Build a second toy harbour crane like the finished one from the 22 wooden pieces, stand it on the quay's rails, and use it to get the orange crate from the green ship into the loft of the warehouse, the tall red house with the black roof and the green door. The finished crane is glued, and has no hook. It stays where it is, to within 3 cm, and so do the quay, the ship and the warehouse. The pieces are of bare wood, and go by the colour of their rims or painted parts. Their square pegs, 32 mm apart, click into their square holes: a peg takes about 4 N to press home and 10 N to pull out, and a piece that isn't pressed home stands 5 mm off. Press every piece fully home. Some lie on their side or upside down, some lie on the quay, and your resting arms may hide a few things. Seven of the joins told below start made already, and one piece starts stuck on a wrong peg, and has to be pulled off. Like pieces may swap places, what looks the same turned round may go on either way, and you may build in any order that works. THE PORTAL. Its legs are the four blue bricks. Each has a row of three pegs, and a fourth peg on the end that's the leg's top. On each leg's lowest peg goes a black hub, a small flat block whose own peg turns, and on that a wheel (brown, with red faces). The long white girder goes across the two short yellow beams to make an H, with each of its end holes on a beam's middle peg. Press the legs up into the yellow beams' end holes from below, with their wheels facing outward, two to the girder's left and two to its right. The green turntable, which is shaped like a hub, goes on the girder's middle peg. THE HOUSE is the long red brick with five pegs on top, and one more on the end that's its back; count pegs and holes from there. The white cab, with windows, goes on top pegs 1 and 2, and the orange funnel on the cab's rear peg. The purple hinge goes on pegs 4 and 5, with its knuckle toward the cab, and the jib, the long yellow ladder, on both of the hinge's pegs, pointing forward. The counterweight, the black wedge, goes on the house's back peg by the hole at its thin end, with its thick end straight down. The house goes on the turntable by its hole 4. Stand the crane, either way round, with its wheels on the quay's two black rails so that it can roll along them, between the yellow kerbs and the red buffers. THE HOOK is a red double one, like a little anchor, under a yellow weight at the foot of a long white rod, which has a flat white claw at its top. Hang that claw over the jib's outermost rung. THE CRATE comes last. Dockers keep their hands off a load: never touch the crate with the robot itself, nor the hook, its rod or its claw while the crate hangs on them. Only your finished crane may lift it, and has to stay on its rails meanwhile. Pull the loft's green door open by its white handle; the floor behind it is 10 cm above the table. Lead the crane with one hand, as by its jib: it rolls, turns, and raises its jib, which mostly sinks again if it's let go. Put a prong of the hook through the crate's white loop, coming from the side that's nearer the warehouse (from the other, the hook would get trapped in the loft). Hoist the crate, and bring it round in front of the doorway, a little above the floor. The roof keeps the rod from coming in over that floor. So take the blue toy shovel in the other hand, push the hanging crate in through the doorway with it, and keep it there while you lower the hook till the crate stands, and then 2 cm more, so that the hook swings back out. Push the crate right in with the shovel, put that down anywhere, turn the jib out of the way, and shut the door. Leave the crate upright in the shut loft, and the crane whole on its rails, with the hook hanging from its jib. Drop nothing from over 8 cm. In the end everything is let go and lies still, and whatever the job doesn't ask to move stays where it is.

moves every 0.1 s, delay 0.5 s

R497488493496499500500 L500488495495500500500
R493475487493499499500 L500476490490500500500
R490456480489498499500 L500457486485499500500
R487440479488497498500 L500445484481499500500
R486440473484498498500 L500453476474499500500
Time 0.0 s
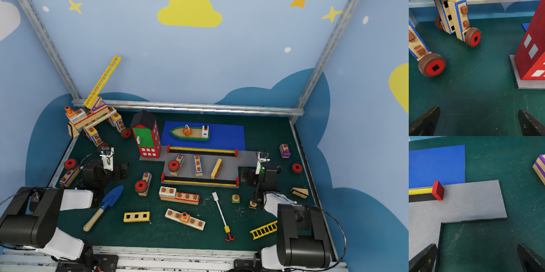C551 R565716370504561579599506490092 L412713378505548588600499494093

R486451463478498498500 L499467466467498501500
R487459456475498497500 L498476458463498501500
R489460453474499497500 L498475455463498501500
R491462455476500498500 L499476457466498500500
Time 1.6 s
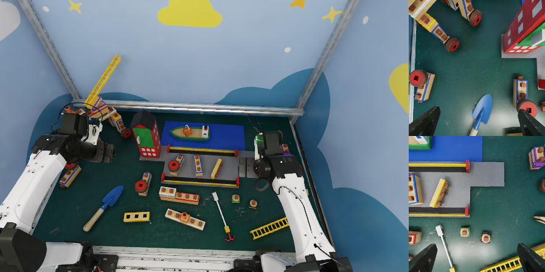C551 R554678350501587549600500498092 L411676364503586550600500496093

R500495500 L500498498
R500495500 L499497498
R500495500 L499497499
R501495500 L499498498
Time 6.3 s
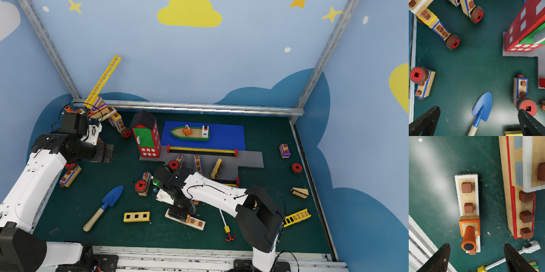C551 R490710323498600503534498594062 L411676364502587549600500497093

R506504493497499497500
R505503494497499497500
R504502496498499497500
R503501497
R502501497
R502500498
R502500498
R502500498
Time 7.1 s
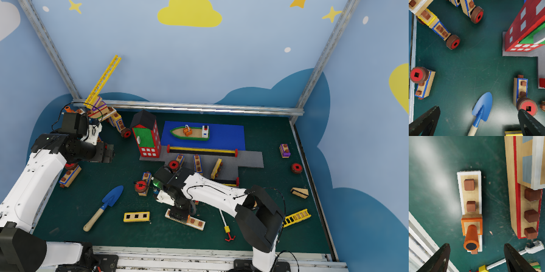C551 R490711322499600501534500594062 L411676364502587549600500497093

R502500498
R502500498
R502500498
R502499499
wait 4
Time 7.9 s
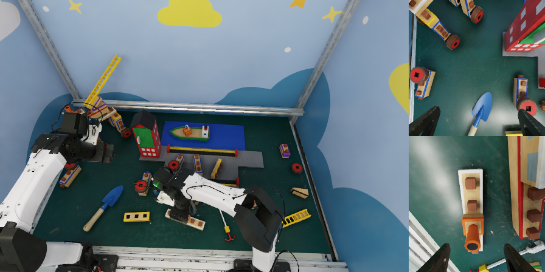C551 R491711322500600500533500594062 L411676364502587549600500497093

hold
hold
R499499501
R498499501
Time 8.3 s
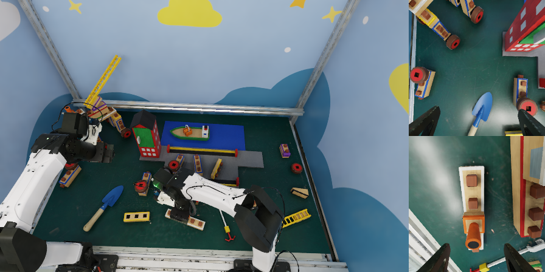C551 R491712321501600499533500594062 L411676364502587549600500497093

R498507499
R497514497
R497514497
R498517497
R497516499
R498516500
R497515500
R497513501
R497512501
R498509500
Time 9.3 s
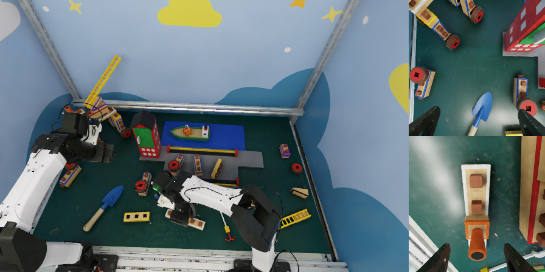C551 R491715320502600499532501595062 L411676364502587549600500497093

R499510500
R499510500
R499510500
R499508500500501501460
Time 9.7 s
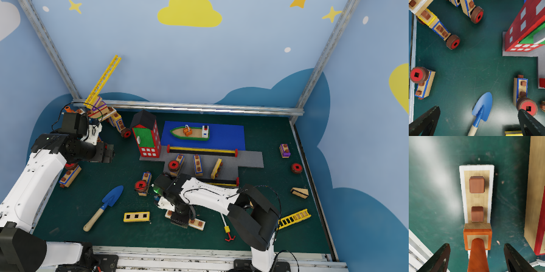C551 R491719320502600499532501595062 L411676364502587549600500497093

R499505500501501502460
R499503500501501502460
R500503500500501501470
R500503499500501501470
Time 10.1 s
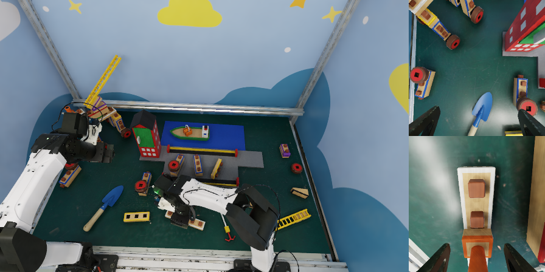C551 R491721320501600499532500595062 L411676364502587549600500497093

R500503500501501501470
R500503500
R500503500
R500503500
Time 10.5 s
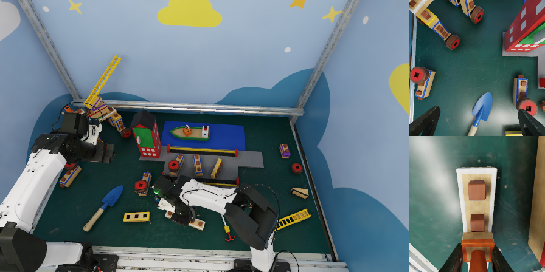C551 R491722320501600499532501595030 L411676364502587549600500497093

R500503500
R500503500
R500503500
R500503500
R500503500
R500503500
R500503500
R500503499
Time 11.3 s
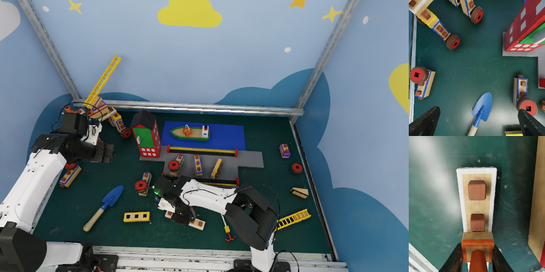C551 R491722320501600499532500595030 L411676364502587549600500497093

R500503500
R500503500
R500490500
R500477500500502501490
R499468499500507507490
R497460499501513513490
R495456500502517518490 L504498497503498496500
R496460500501520520490 L508495494505497492500
R496467500499521520490 L513493489509494486469
R494472501498522521490 L517490484511493482469
R492471501498522523490 L521489483512492478483
R490469503498521524490 L523488485512492476500
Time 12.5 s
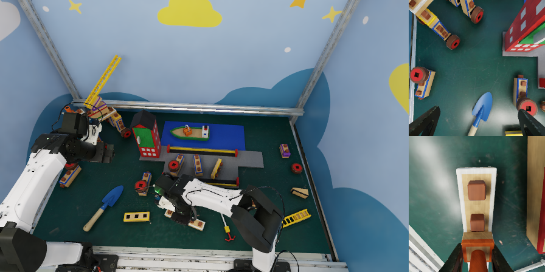C551 R491716319496600500536502593030 L411676364502587549600500498093

R488467504498521526490 L524489486512493474500
R486466505498520526490 L524490486511494474500
R486466504498519527490 L525489486511496473500
R486465504497519527490 L526487486511497472500
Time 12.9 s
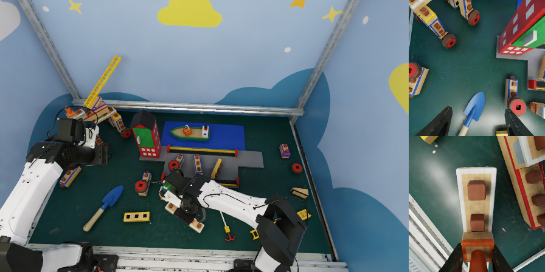C551 R491709318482598502550508586030 L413674361506584553600491502063

R486464505497518528490 L527488485510499472500
R485462506496517529490 L527487485510500472500
R485461506496516530490 L528487484510502472500
R484459506496515531490 L529486484509504471500
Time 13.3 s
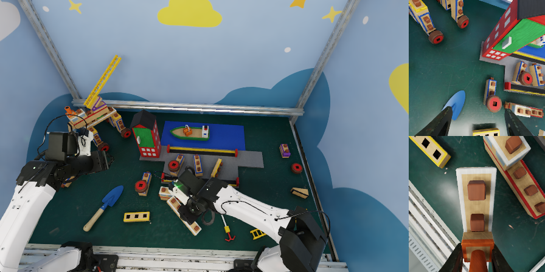C551 R492704317465593505564520575030 L418671354519575563595469507062

R484457506496514532490 L530486483508506471500
R484455507496513532490 L531485482508508472500
R484453507495512533490 L532485481507510473500
R485451507495510534490 L532484480507512473500
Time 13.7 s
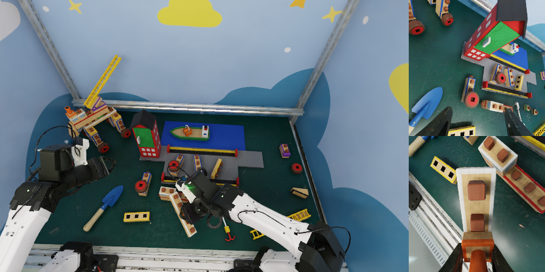C551 R491698316446584510570538560030 L425668347536561571582444507062

R485449506495509534490 L532485480506515474500
R486447505496507535490 L532485479505516475500
R486444504496505535490 L533483478505519477500
R487442504496504536490 L533483477505521478500
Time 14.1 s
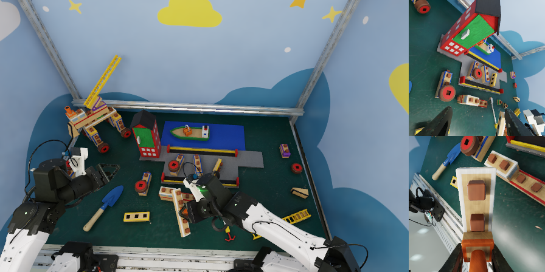C551 R490692315431571514568557547030 L432666340552544573565424500062

R488440504497502536490 L532484477505522480500
R489438503497500536490 L532485477504523482500
R491435501498498536490 L533484477504525484500
R492432500499496537490 L533484478504525486500
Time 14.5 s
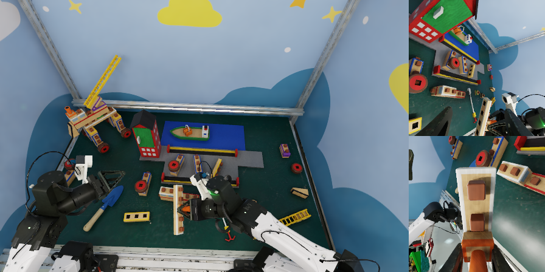C551 R488687315417554517556576534030 L440664334569527567544411491062

R495434498501495533490 L532488482504524488500
R497439498503494529490 L529491486503522491500
R498446498504495524490 L525492489504519492500
R499457498505496518490 L515492491504513494500
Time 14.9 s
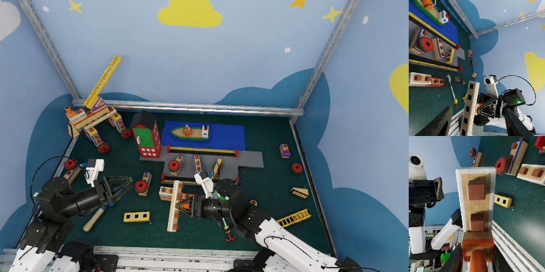C551 R486680315407533517536590522030 L450662328585513551524404484062

R500465498506498514490 L512493493505509496500
R501470500507499511490 L510494494505506497500
R502474501507500509490 L511497496504505498500
R502476501507500508490 L510498498503504498500
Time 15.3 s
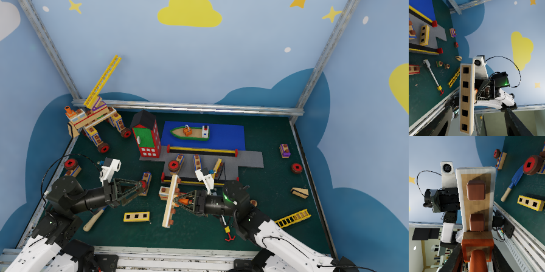C551 R484670315402511514514598517030 L460659323595504530510402482062

R502477501507500508490 L509497500503503498500
R502477501507501508490 L508496500503502498500
R502477502507501508490 L508495501503502498500
R502478502507501507490 L505494501504501498500
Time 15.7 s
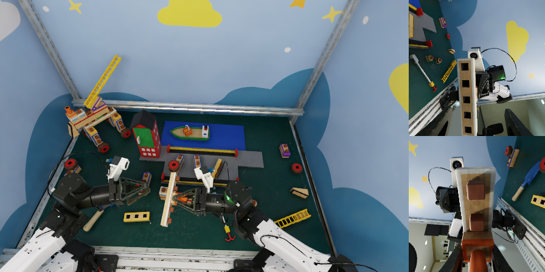C551 R484666315401504511506599516030 L464658322598501521505402480062

R502478502507501507490 L502492501504500497500
R502478502507501507490 L500491501505499497500
R502478502507501507490 L500491500505499497500
R502478502507501507490 L500493500504500498500
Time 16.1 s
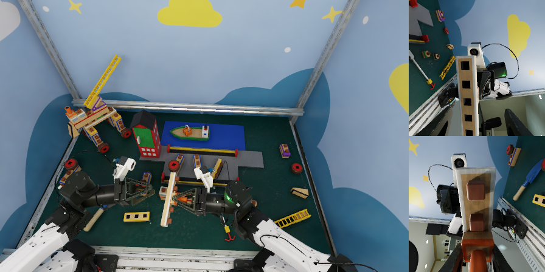C551 R483666315401504510505599516031 L468659321599501516504402481062

R502478502507501507490 L499494500503500498500
R502479501507501507490 L499494500503500498500
R502482501506501506490 L499493499504500498500
R501485500505500504490 L499494499504500498500
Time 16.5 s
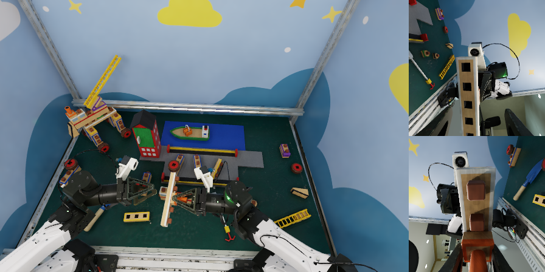C551 R483666315401504510505599516031 L469659322599501515504402481062

R501488500504500503490 L499494499504500498500
R501489500503500503490 L499494499504500499500
R501489500503500503490 L499494499503500499500
R501489500503501503490 L499495499503500499500
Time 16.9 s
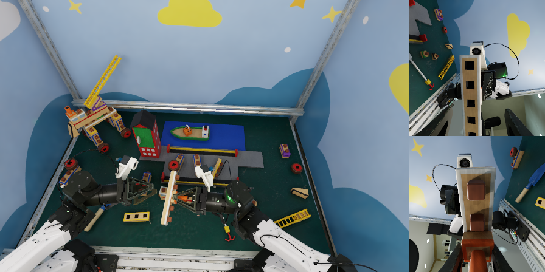C551 R484664315401501511503598518031 L469659322599501515503402481062

R501490500503501503490 L499495499503500499500
R501490500503501502490 L499495500503500499500
R501490500503501502490 L499495499503500499500
R501491500503501502490 L499495499503500499500
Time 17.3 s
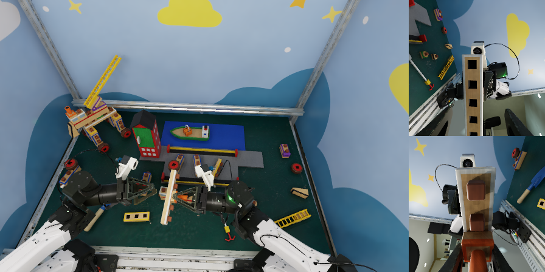C551 R484663315401500511502598519031 L469659322599500515503402480062

R501491500503501502490 L499495499503500499500
R501492500503501502490 L499496500503500499500
R501492500503501502490 L499496500503500499500
R501492500503501502490 L499495499503500499500
R501492500503501502490 L499495499503500499500
R500492500503501502490 L499495499503500499500
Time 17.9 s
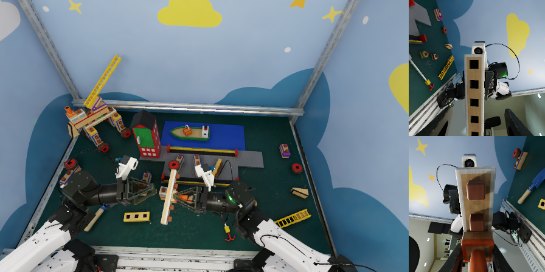C551 R484663315401499511501598520031 L469659322599500515503402480062

R500492500502500502490 L499496500503500499500
R500494500 L499495500503500499500
R500494500 L499495499503500499500
R500494501 L499495499503500499500
R500495501 L499495499503500499500
R500495501 L499495500503500499500
R500495501 L499495499503500499500
R500495501 L499495499503500499500
R500495501 L499495499503500499500
R500495501 L499496500503500499500
R500496501 L499496500503500499500
R500496501 L499496500503500499500
R499496501 L499495499503500499500
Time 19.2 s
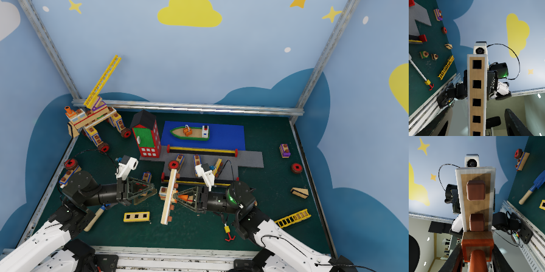C551 R484662315401498511500598521031 L469659322599500515503402480062

R499496501 L499495499503500499500
R499496501 L499496500503500499500
R499496500 L500497500
R499497501 L500496500
R499497501 L500496500
R499497501 L499496500
R499497501 L499496500503500499500
R499497500 L499496499503500499500
R499497501 L499496499
R499497501 L499496500
R500499500 L509499501
R500500500 L518502501502502500500
L516500501503502500500
L516500505
L514495506505499499500
L515491503506499498500
L513491504506499498500
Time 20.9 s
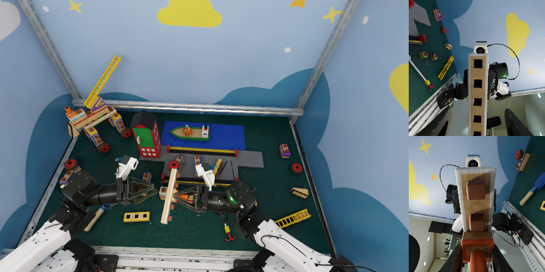C551 R484661315401497511500598522031 L470659321599500514503402480062

R500502500 L511491504506498498500
R500502500 L509491505506498498500
R500502500 L507491504505498497500
R500502500 L507491504505498497500
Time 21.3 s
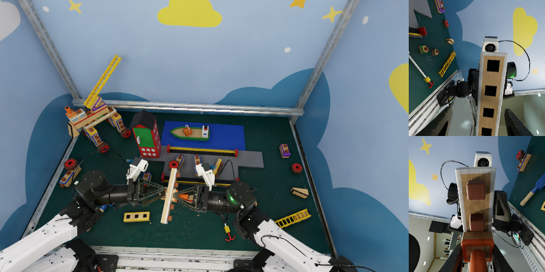C551 R484661315401497511499597522031 L476663321599503511505401484062

R500502500 L508491503505499498500
R500502500 L508491503505499498500
R500502500 L505491503505499498460
R500502500 L502492502505499498460
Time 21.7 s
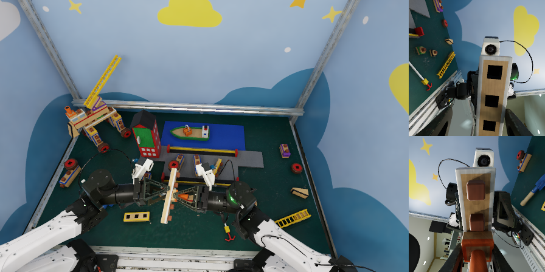C551 R484661315401497511499597522031 L480663322599504511505402483062

L501497502503498499460
L500502502501498500469
L500502502501499500469
L500502502501498500469
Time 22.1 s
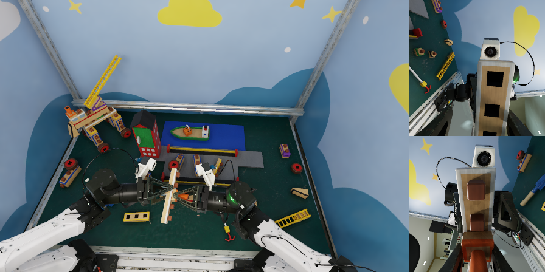C551 R484661315401497511499597522031 L482662322599503511505402483062

L500502502
L500503502
L500503502
L500502502
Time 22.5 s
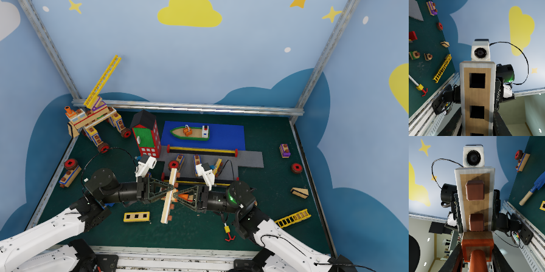C551 R484661315401497511500598521031 L482660322599501511503402480031

L500502502
L500502502
L500502502
L500503502
L500502502
L499503502
L499503502
L499503502
L499503502
R501500501 L498500504
R502501502500501500490 L496497505501497499490
R502501501 L496497505501497499490
R503501501 L495495506501496499490
R504501502500502500490 L494494508502495498490
R504501502 L493493509502495498490
R505501503 L492492511503494498490
R506502504 L490491513503493497490
